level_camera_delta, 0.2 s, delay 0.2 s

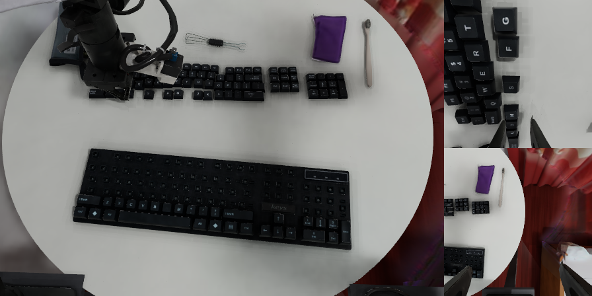R 349 240 243, -1 89 46, 100 3 -4, 92. L -186 502 349, -1 100 -2, -4 -2 -100, 24. Camera 535, -2 91 42, 100 2 0

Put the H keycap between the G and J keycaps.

R500500500500500500500 L502498504501500500499
